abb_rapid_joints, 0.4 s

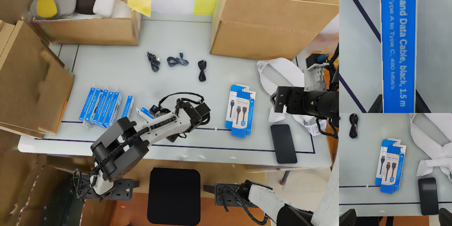R joints -13 77 98 -84 -6 -11, 277 -314 315, 46 -1 -89, -2 -100 0, 94. L joints -52 117 80 -64 -18 -109, 244 37 35, 13 33 -94, 83 -55 -7, 31. Camera 45 20 817, 33 1 -94, 5 -100 0
T_ROB_R: MoveAbsJ [-13.4,77.3,98.2,-83.6,-5.8,-10.8], vmax, fine, tool0;
T_ROB_R: g_MoveTo 94.0;
T_ROB_L: MoveAbsJ [-51.6,117.4,80.4,-63.8,-17.5,-109.5], vmax, fine, tool0;
T_ROB_L: g_MoveTo 30.7;

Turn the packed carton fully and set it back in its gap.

T_ROB_L: MoveAbsJ [-51.5,115.6,83.1,-69.1,-17.5,-109.4], vmax, fine, tool0;
T_ROB_L: g_MoveTo 19.3;
